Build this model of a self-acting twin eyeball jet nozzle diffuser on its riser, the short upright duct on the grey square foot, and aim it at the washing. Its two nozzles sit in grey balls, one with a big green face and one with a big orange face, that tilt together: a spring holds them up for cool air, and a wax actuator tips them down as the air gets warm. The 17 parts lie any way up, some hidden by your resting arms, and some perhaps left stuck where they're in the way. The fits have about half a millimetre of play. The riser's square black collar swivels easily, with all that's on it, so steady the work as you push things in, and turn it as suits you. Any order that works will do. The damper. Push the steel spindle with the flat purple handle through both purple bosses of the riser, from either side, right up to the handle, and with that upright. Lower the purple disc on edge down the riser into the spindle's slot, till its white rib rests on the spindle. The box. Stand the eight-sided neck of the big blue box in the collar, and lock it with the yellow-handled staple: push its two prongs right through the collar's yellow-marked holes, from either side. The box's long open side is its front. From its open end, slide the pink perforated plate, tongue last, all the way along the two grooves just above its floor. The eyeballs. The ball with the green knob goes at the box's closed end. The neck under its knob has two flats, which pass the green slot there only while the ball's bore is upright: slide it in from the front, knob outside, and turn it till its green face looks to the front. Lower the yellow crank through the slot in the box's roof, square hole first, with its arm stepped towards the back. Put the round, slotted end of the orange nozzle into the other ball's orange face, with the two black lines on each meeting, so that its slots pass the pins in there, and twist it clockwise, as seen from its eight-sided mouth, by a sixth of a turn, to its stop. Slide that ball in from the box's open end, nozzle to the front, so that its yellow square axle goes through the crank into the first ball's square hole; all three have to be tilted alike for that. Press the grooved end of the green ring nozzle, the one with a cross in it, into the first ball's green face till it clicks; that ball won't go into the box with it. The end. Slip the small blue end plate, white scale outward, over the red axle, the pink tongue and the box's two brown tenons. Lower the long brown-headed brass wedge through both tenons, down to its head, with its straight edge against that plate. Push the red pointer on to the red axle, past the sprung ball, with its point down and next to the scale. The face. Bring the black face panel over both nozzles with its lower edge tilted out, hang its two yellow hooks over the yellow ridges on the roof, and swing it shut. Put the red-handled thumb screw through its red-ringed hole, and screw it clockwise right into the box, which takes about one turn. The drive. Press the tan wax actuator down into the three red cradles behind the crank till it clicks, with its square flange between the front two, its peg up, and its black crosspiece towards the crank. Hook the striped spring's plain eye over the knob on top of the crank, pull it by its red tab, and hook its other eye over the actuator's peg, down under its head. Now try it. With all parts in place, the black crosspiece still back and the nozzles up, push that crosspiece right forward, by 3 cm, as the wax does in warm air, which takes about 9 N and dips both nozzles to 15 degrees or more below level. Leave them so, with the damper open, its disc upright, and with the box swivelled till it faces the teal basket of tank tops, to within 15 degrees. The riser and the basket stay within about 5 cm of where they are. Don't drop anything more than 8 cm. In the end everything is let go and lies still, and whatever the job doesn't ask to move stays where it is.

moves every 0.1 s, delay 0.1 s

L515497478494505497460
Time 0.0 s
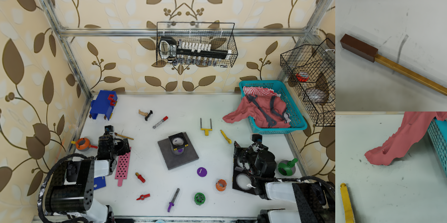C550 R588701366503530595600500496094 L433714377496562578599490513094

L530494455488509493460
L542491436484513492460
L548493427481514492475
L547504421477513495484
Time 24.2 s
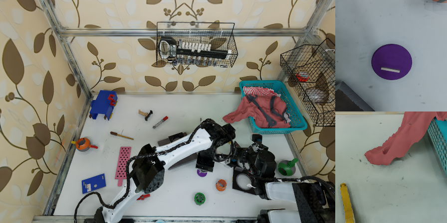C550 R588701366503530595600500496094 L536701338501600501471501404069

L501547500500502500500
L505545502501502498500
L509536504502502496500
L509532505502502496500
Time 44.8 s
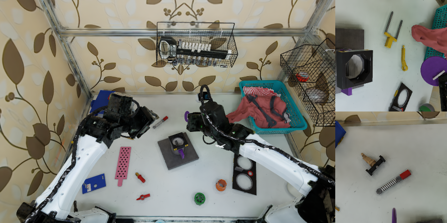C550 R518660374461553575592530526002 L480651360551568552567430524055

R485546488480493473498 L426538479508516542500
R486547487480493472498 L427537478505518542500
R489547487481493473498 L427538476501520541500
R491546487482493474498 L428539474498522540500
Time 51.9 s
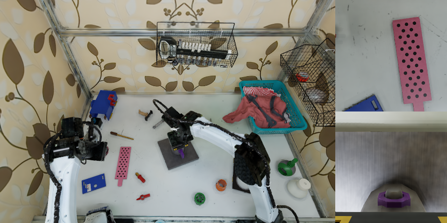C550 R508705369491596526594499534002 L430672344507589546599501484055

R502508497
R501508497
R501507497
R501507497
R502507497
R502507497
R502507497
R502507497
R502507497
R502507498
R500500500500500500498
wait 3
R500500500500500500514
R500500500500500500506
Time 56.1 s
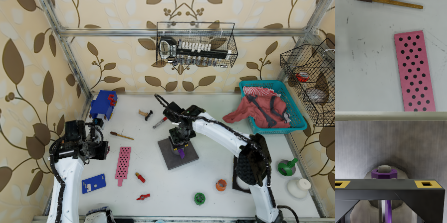C550 R513696365494597522594498533006 L430679350508584553599500485048

R554452466510505506500 L485503568530495497500
R551457471513506507500 L484500569531496497500
R549461475513507507500 L484498569532496497500
R549463476513507507500 L484494570533497497500
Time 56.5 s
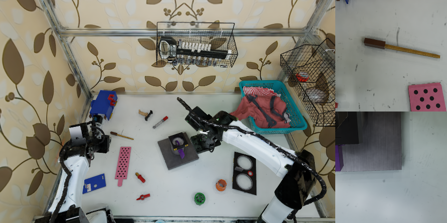C550 R534683348496597524595496530006 L427687367509571570599499488048

R550464476512507506500 L484492569534497497500
R557467483512507506500 L483490568534498497500
R561471489512506505500 L483488567535498498500
R566476497512505504500 L483485566535499498500
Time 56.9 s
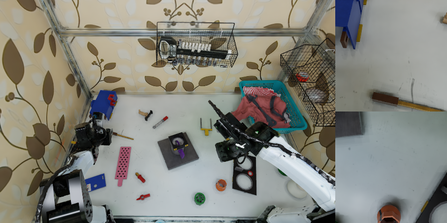C550 R555675337496595532598497521006 L423694385510554584599497490048

R565478500512503504500 L484484564535500499500
R564479503512500504500 L484482562535500499500
R562479504512498503500 L483477564537501500500
R546491513511494503500 L483472559536501500500
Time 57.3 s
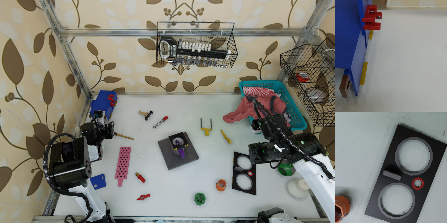C550 R582670333500593537600497506006 L420703402512535593599496489048

R530502521511491502500 L484473552533501501500
R512506526511488502500 L487474536527501501500
R506499529513490502500 L489476525521500501500
R501489530515492501500 L492480512514500500500
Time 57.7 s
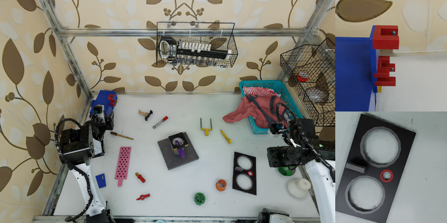C550 R595675332499593536600499505006 L417702417514511598599499486048

R499486528514494501500 L492485507510499500500
R498486525513495501500 L493490504506499500500
R499486523512497501500 L492495503504499500500
R499486522511497501500 L492498503503499500500
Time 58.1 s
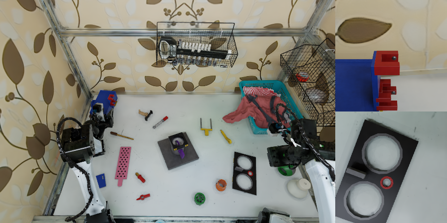C550 R595675333497592538600500509006 L417698419515503599599500485048

R499486522511498501500 L492498503503498500500
R499487520510498500500 L493499502
R500488517509499500500 L496500501
R501490513507500499500 L497499501
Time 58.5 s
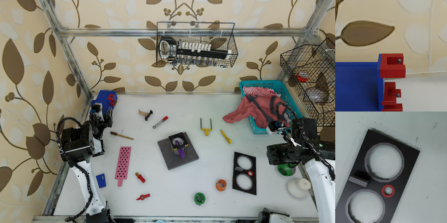C550 R595674336495590542599500511006 L416698420514501599599500486048

R501492509505500499500 L498500501
R501494505503500499500 L498500500
R501497502 L498501500
hold
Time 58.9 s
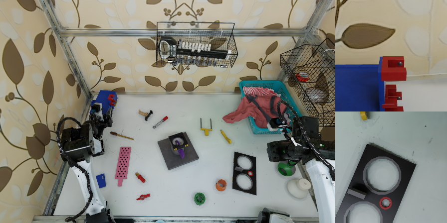C550 R595672339495588547599499511006 L416697420514500599599501486048

hold
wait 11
L504500515
L507499530
L510499541
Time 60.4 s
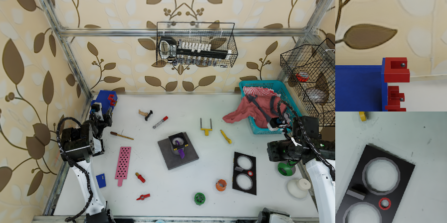C550 R595672339496588547599499511006 L415697422513499599599501487048

L514502543498502499500
L514506536497502499500
L511509530496501499500
L508509522496500499500
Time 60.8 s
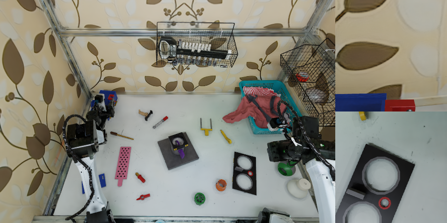C550 R595672339496588547599499511006 L417694435514496599599502486048

L507508518496500499500
L507506513497501499500
L507505510
L507505506
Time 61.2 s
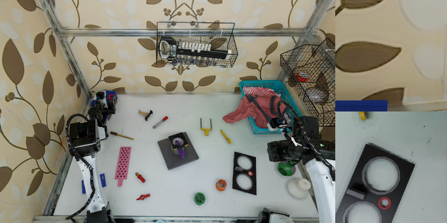C550 R595672339496588547599499511006 L417696440513498599599501487048

L507504503
L508503502
L508502502
L507501502
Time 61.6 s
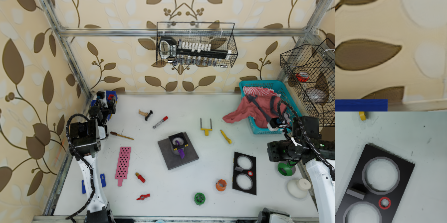C550 R595672339496588547599499511006 L418697441514500599599501486048

L504501502
hold
hold
L499500500500499500460
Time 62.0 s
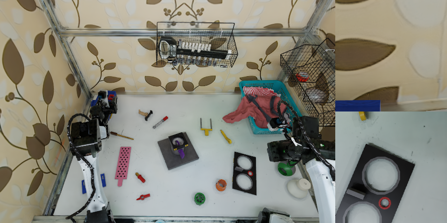C550 R595672339496588547599499511006 L419697442515500599599500485048

L499499500500499500460
L499499499500499500471
L500499499500500500474
L500499499500500501474
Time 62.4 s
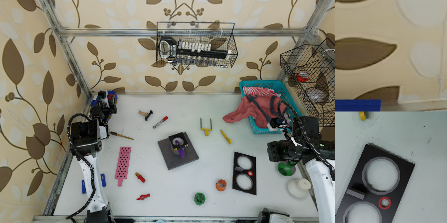C550 R595672339496588547599499511006 L419697442514500599599500486027

L500499499500500501474
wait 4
R482503502501505501500 L500492500
R465505505501510502500 L500484501
R452508507503515503500 L505471498500502498490
R455507508505522504500 L509458495499503496490
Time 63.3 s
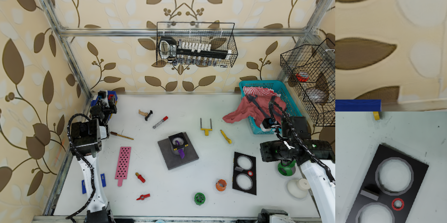C550 R586673339494589546599500512006 L419697442514500599599500486027

R461506511508527505500 L521454486499508490490
R464505514510528506500 L533451480500512484490
R466506516511528507500 L542450476501515481490
R466506516512527508500 L548449475502518479490
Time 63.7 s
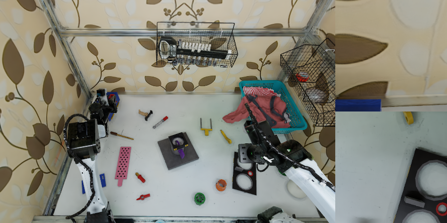C550 R569676340498587549600504499006 L422693438517507598598489484027

R466504516514526509500 L551448473501519478490
R466503516514524510500 L550447472501519477490
R467502516515522511500 L549446471500519477490
R468502516515521512500 L548445471500519478490
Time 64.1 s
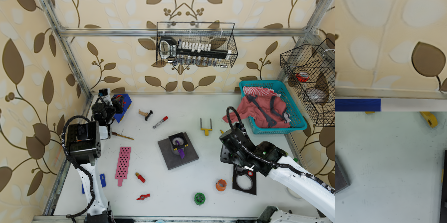C550 R556679342501583556598512482006 L435688431532509594590467473027

R468502515515519513500 L547444471500519478490
R468501514514518514500 L546443471500519479490
R468501514514516514500 L546441470500518479490
R468501513514515514500 L545441469499518480490
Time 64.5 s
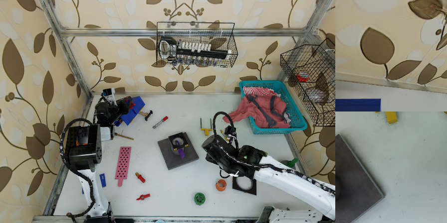C550 R542681344500576565591527469006 L450682423549510587574442465027

R468501513514514515500 L545442468498518480490
R469501512513514515500 L545444467497518480490
R470501511513513516500 L545446467496518480490
R470500511512512517500 L545448466494519481490
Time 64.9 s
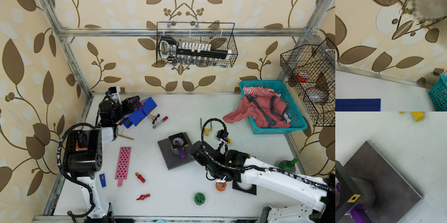C550 R533683346497570571584541464006 L461675416560508580559428463027

R471499511512511517500 L544449466493518481490
R471500511511510517500 L542449465492518482490
R471501510511510517500 L542450465491518482490
R471501509510509517500 L541451464490518483490
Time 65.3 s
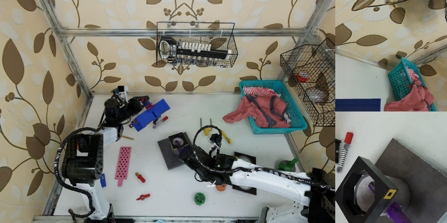C550 R523684348491564577572557461006 L475668408572507569540414467027

R474501508509508517500 L541452465489518483490
R477500507509507516500 L541450465489517484490
R484499506508506512500 L540448465489517484490
R489499505506505508500 L540445466489517485490
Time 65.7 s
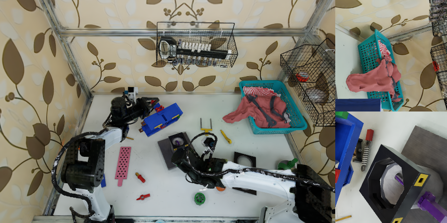C550 R514686349486557581560570461006 L488664400582508556523405480027

R495498504505504505500 L539443466489517485490
R499499503504504502500 L539443467489517485490
R500500502504503500500 L532464470490515487490
R501501501503502499500 L526485474492513489490
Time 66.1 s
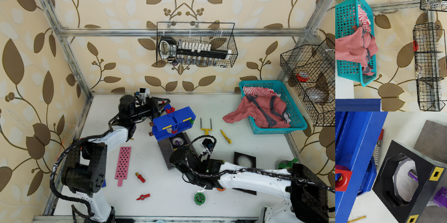C550 R511685350484554582554575461006 L501659392590507543510401496027

R501502501503502498500 L515498482497509491490
R502502501502502498500 L507508488501506493490
R502503501502502498500 L503508494503504495490
R502502500 L502501495505504496490
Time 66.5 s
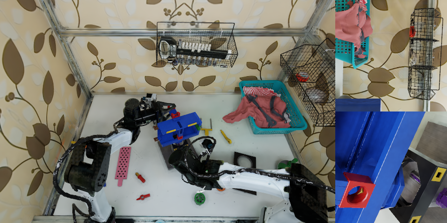C550 R511685350485553583553575462006 L505664388593506536505400505027

L502487495507504495490
L501486495507503496490
L501487496506503496490
L501487496506502497490
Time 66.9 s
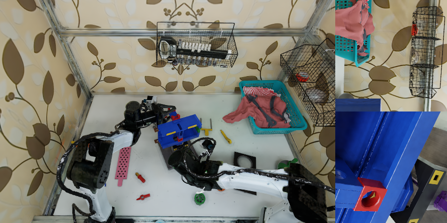C550 R512685350486552584554575462006 L506666388593505535504400505027

L501487496505502497490
L501487496505502497490
L501488497505502497490
L501490497504502498490
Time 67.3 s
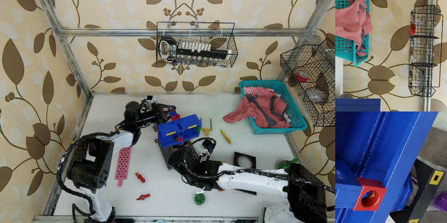C550 R512685350487552584554575462006 L506665387594503535503400502027

L500493498502502498490
L500496499
L500498500
hold
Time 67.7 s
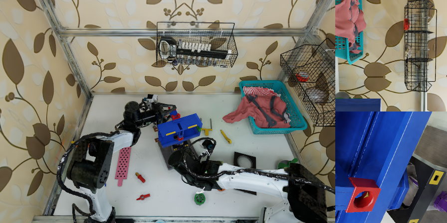C550 R512685350487552584554575462006 L506663386594501533501400500027

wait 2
L500503501
L499505501
L499506501
L499506500
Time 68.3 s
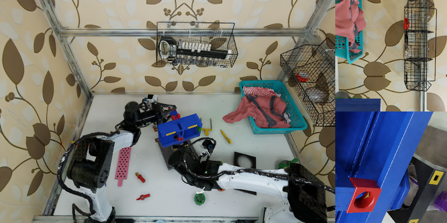C550 R512685350487552584554575462006 L506663386595501533501400500027

L500504499
L500503499
L499503499
L499503499
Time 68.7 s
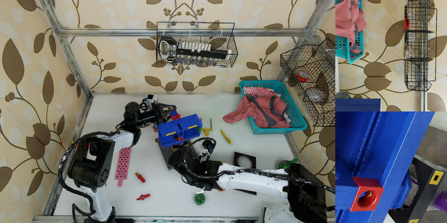C550 R512685350487552584554575462006 L506663387595500533500400500027

L499503499
L500503499
hold
hold
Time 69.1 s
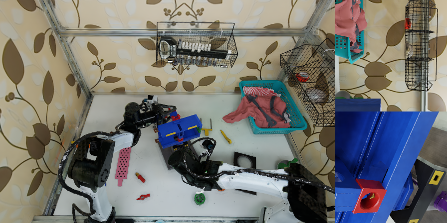C550 R512685350487552584554575462006 L506664386595501533501400500027

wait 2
L499502500
L499503500
L499504500
L500504501
L500505501
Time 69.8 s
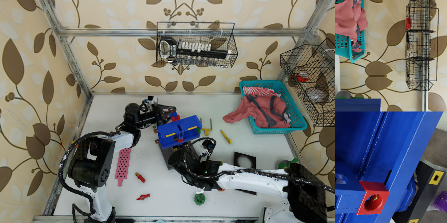C550 R512685350487552584554575462006 L506665386595501533501400500027

L500506502
L500505501
L500505501
L500504501
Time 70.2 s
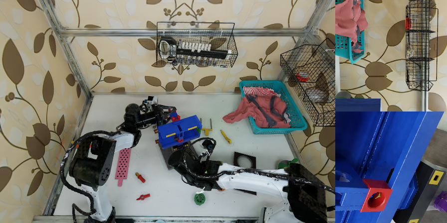C550 R512685350487552584554575462006 L506666386595500533500400500027

L500504501
L500504501
L500503500
L500503500
L500503500
L500503500
L500503500
L500503500
L500503500
L500502500
L500502500
L500502500
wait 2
